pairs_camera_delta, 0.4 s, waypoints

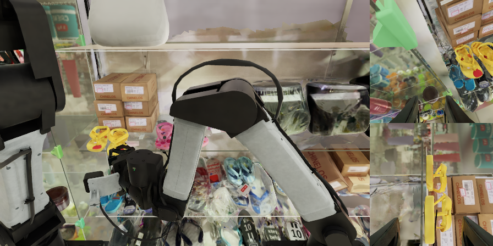R -201 109 572, -65 -30 69, -1 -91 -41, 56. L -381 -133 433, 3 22 97, 93 35 -11, 25. Camera 336, -1 -91 -41

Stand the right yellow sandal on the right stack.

R: position x=+0 y=-10 z=+20 rotation rx=+0.4 ry=+0.7 rz=-0.4 grip=-1 | L: position x=+0 y=+0 z=+0 grip=-1
